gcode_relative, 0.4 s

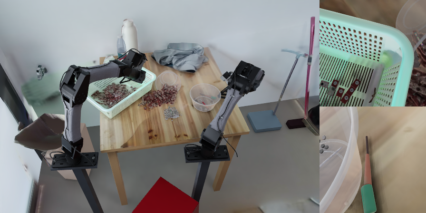R 363 -457 40, 31 74 -60, 79 -55 -26, 31. L 406 -10 158, 61 -32 -73, -49 -87 -2, 37. Camera -654 -44 1064, 68 -4 -73, -6 -100 0

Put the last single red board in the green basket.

T1 G91 G1 X0.0 Y0.0 Z0.0 A0.0 B0.0 C0.0 S30.8
T2 G91 G1 X-85.8 Y-26.6 Z-47.3 A-1.4 B-4.0 C15.0 S26.4
